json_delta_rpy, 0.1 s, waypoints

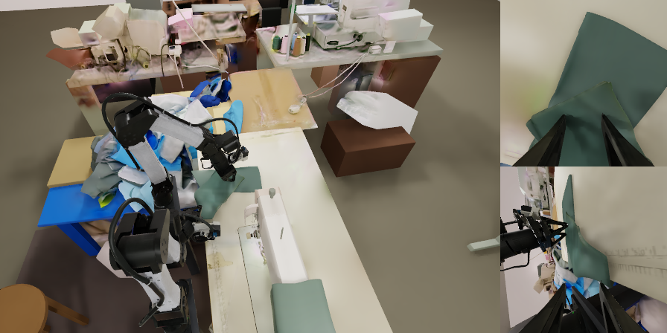R 123 104 40, 53 73 -43, -17 -40 -90, 42. L 274 261 20, 31 7 -95, 24 -97 1, 46. Camera 146 -442 875, 20 64 -75, 96 -29 0

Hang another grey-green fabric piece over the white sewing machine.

{"right": {"position": {"x": 4.6, "y": -5.6, "z": -4.0}, "rotation": {"roll": 0.8, "pitch": -0.1, "yaw": 2.0}, "grip": 0.48}, "left": {"position": {"x": -0.8, "y": -0.2, "z": -5.4}, "rotation": {"roll": -0.2, "pitch": 0.7, "yaw": -0.1}, "grip": 0.49}}
